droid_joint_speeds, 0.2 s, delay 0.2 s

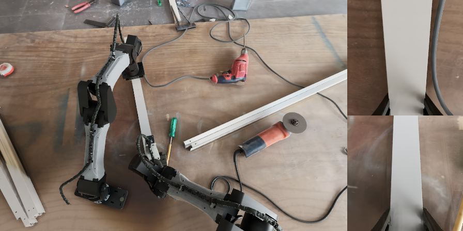R joints 76 122 79 -13 23 42, 188 166 42, 50 40 -77, 49 -86 -13, 42. L joints 4 145 131 -63 -6 -25, 539 361 47, 21 11 -97, 48 -87 0, 41. Camera 47 28 814, 40 11 -91, 26 -96 0

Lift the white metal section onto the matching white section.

[0.00, 0.00, -0.01, 0.01, 0.00, 0.00, 1.00, 0.00, -0.01, -0.01, 0.01, 0.00, 0.00, 1.00]
